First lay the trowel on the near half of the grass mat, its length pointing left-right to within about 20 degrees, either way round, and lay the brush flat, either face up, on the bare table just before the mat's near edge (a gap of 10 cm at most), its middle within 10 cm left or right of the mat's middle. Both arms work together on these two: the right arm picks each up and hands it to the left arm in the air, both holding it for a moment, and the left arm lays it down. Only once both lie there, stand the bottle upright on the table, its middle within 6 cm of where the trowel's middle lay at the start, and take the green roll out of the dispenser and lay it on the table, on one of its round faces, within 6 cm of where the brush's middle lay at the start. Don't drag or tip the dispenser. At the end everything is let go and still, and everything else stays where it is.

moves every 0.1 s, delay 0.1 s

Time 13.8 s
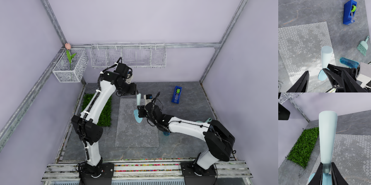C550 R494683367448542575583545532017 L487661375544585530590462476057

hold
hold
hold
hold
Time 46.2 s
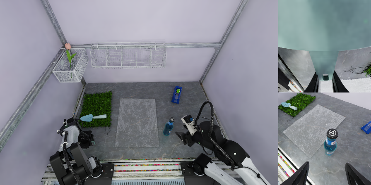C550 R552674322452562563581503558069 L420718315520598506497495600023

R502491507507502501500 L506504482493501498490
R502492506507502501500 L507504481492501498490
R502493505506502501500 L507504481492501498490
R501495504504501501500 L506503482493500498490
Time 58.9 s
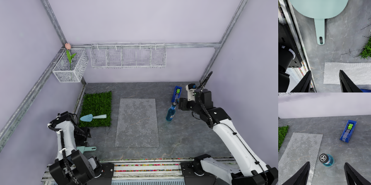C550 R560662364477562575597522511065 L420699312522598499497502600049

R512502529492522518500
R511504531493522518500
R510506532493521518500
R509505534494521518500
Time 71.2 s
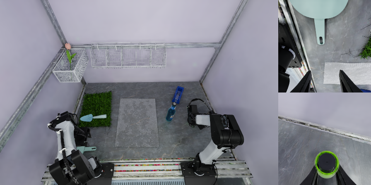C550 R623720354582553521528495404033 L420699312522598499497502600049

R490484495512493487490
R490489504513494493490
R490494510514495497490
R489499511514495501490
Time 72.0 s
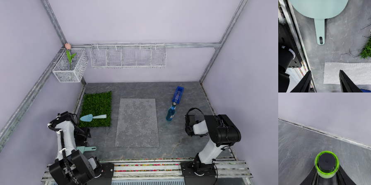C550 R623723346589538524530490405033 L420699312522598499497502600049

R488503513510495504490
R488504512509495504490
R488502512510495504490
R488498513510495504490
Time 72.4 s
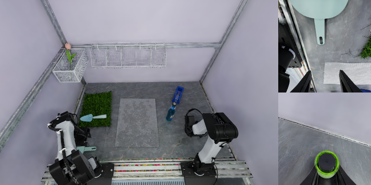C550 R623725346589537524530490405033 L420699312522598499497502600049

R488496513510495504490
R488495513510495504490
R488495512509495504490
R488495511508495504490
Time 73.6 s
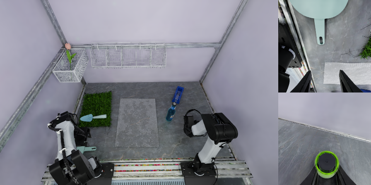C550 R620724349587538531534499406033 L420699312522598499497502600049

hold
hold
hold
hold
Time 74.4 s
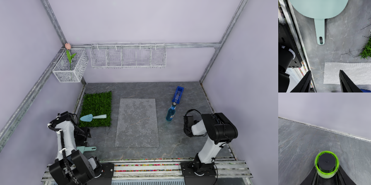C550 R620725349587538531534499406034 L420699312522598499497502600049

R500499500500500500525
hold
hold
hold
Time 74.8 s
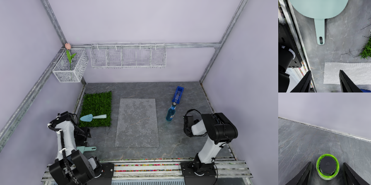C550 R620725349587538531534499406060 L420699312522598499497502600049

R498490500
R497481499
R496468499
R496462496
R497457493497501499500
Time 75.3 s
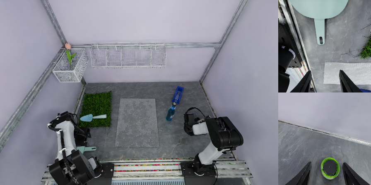C550 R619717351586538533535503406060 L420699312522598499497502600049

R498454490495501499500
R501470489493501498500
R502488488492501498500
R503504488491501497500
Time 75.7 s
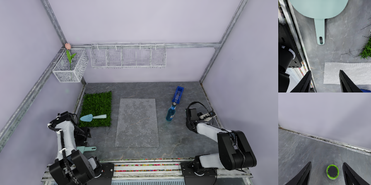C550 R617702351586538535535506407060 L420699312522598499497502600049

R502506491493501497500
R502503494496501498500
R502503495497502498500
R502502496498502498500
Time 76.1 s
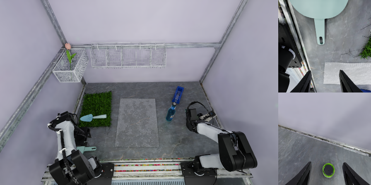C550 R617703349586539533535501406060 L420699312522598499497502600049

R502501497
hold
hold
hold
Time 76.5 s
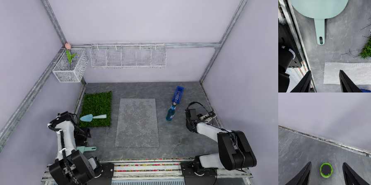C550 R618704348587538531534499406060 L420699312522598499497502600049

hold
hold
hold
hold
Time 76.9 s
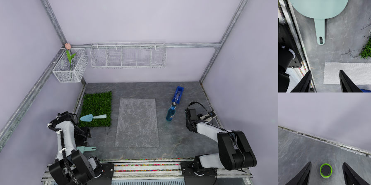C550 R618703348587538531534499406060 L420699312522598499497502600049

hold
hold
hold
hold
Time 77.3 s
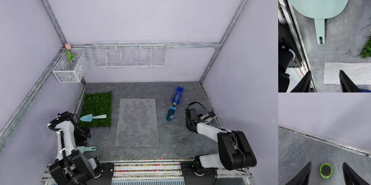C550 R618703348587538531534499406060 L420699312522598499497502600049

hold
hold
hold
hold
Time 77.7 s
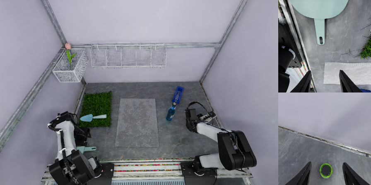C550 R618703348587538531534499406060 L420699312522598499497502600049

done
